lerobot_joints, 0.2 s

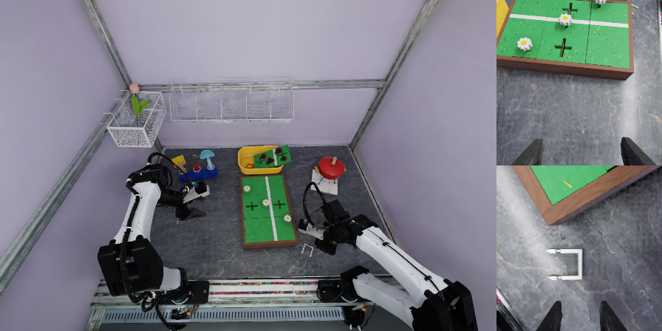R joints 21 58 36 -57 -9 -42, 156 -214 66, 12 23 -97, 89 -45 0, 29. L joints 10 81 71 -80 45 90, 249 226 199, 12 -69 -71, -99 -17 0, 64. Camera -118 54 877, 64 0 -77, -1 -100 -1
{"right_j1.pos": 21.1, "right_j2.pos": 57.9, "right_j3.pos": 36.3, "right_j4.pos": -57.4, "right_j5.pos": -9.3, "right_j6.pos": -41.8, "right_grip.pos": 31, "left_j1.pos": 10.2, "left_j2.pos": 81.3, "left_j3.pos": 71.5, "left_j4.pos": -80.0, "left_j5.pos": 44.7, "left_j6.pos": 90.5, "left_grip.pos": 69}

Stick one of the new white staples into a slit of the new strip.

{"right_j1.pos": 22.4, "right_j2.pos": 60.9, "right_j3.pos": 32.4, "right_j4.pos": -50.5, "right_j5.pos": -9.3, "right_j6.pos": -41.0, "right_grip.pos": 30, "left_j1.pos": 10.2, "left_j2.pos": 81.3, "left_j3.pos": 71.5, "left_j4.pos": -80.0, "left_j5.pos": 44.7, "left_j6.pos": 90.5, "left_grip.pos": 70}
